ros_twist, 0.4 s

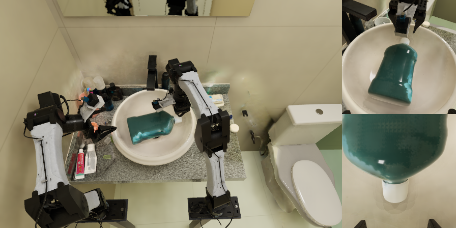R 384 -90 169, 2 4 -100, 96 29 3, 63. L 262 173 289, 43 -75 -50, -86 -50 1, 95. Camera -144 -37 940, 55 -2 -84, -2 -100 1

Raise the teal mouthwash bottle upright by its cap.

right_twist: {linear: {x: -0.004, y: -0.007, z: -0.100}, angular: {x: 0.00, y: 0.01, z: 0.00}}
right_gripper: {position: 0.062}
left_twist: {linear: {x: 0.000, y: 0.000, z: 0.000}, angular: {x: 0.00, y: 0.00, z: 0.00}}
left_gripper: {position: 0.095}
